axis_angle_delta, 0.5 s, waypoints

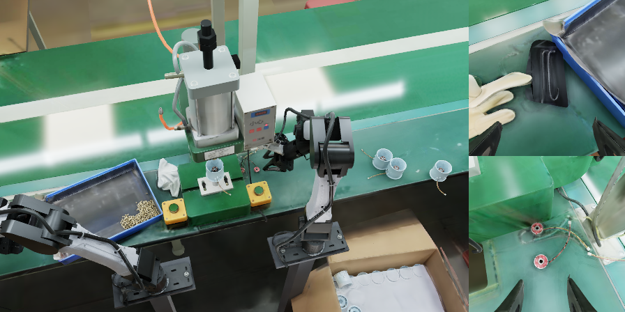R 300 -183 45, 25 66 -71, 94 -35 1, 42. L 221 601 81, 55 -25 -80, -41 -91 0, 92. Camera -453 118 1215, 56 -14 -82, -25 -97 0

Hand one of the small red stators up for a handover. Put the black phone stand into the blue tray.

right position: -0.2 0.7 -0.1; rotation: 0.94 0.35 -0.02 2.3; gripper: 4.2
left position: 0.5 -0.2 -0.4; rotation: -0.53 -0.85 0.05 2.4
